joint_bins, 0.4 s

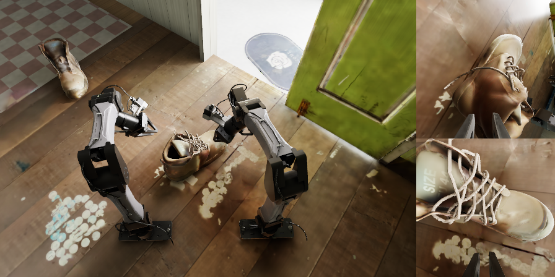R joints 16 94 83 -64 -30 -36, 310 -50 188, 6 54 -84, 84 -48 -26, 13. L joints 12 102 92 -80 40 12, 342 199 198, 12 -62 -78, -3 -78 62, 22. Camera -173 -31 1008, 51 1 -86, -1 -100 -3

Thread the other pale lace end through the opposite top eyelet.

118 136 116 128 113 110 33 115 133 135 134 134 127 61
